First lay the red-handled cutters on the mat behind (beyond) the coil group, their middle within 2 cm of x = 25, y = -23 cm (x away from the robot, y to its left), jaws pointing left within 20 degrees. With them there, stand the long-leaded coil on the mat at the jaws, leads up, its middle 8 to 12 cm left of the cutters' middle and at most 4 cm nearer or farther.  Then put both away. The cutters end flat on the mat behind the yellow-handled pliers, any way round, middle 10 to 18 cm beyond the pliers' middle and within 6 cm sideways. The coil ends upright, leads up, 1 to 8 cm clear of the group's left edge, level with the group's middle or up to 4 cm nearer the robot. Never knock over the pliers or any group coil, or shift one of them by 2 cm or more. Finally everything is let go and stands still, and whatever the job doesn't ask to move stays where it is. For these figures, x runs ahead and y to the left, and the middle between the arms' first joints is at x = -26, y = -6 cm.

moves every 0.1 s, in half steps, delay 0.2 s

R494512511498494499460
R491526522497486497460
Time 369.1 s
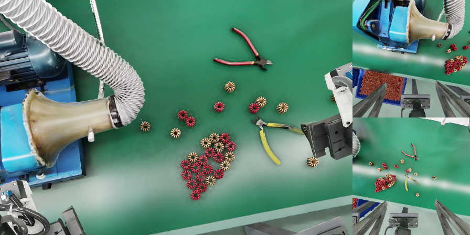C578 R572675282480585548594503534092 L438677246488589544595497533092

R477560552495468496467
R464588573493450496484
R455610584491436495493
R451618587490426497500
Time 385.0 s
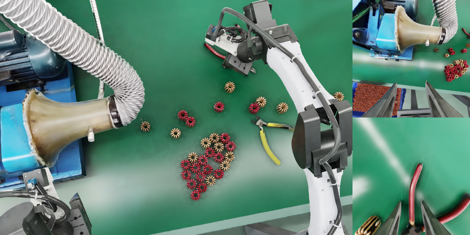C578 R540754344459590516544505590037 L443685254488584554596497526053

R500508500
R500510500
R500510500
R501508498
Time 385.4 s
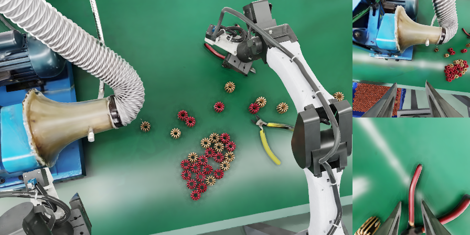C578 R540754345458589516543505590037 L443685254488584554596497526053

R501508498
R501510496
R501508496
R503508497497500497463
R503508497497500497463
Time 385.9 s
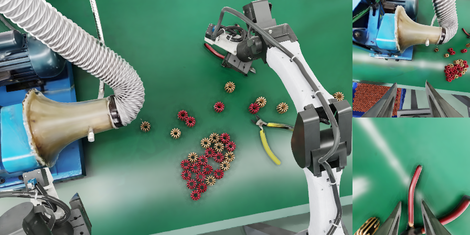C578 R540754345458589516543504590037 L443685254488584554596497526053

R504508499497500497488
R503508497497500497490
R503508497497502497490
R505508497499502497490
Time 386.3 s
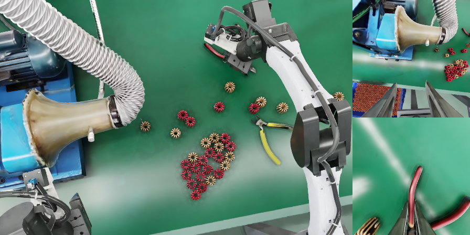C578 R539754345457589515542505590011 L443685254488584554596497526053

R505508497
R504508495
R506502494
R507494492
R509474484
R511454478
R512448476
R512442476
R509442484
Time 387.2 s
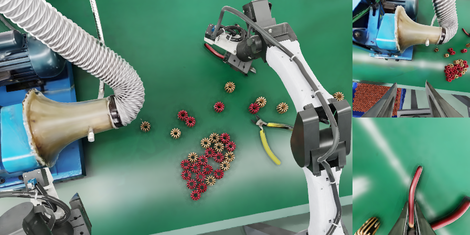C578 R540754345457589514542506590011 L443685254488584554596497526053

R507444490
R506444494
R506444494
R506444494
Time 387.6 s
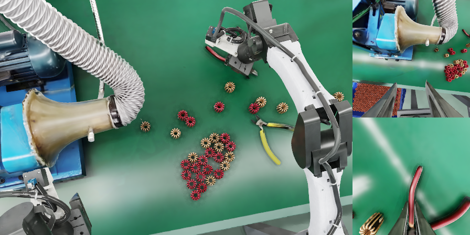C578 R540753343458590513542507590011 L443685254488584554596497526053

R506444494
R504446501508502502490
R499448510510502503490
R498452514510502503490
R498464514507502504490
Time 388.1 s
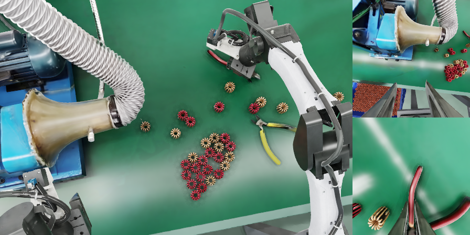C578 R541752340460591510542508590011 L443685254488584554596497526053

R498478512505502504490
R498488512
R497490510
R495490509
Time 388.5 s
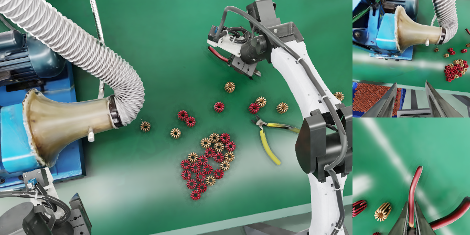C578 R542748341460591513543507590011 L443685254488584554596497526053

R496496505
R497498503
hold
hold
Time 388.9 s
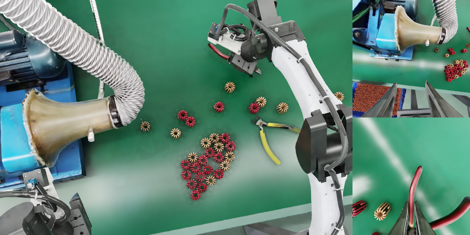C578 R541746342459590514543505590011 L443685254488584554596497526053

hold
hold
hold
hold
hold
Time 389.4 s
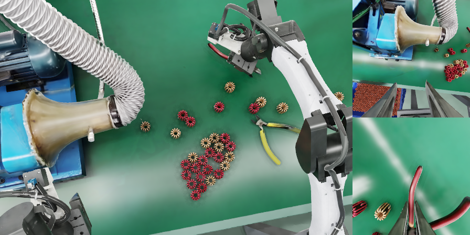C578 R541746342459590514543506590011 L443685254488584554596497526053

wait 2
R500490500
R500478500
R496460501500512500490
R491448501500526500490
R481454500498556499490
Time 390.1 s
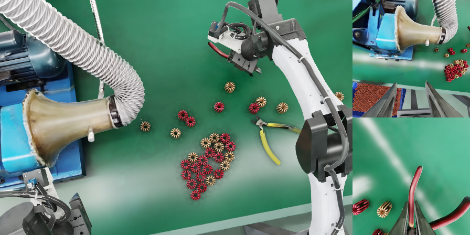C578 R541744342459590514543506590011 L443685254488584554596497526053

R472458504500580500490
R465474499498598499490
R464500487489608501490
R473518487485616500490 L507512511504502499500
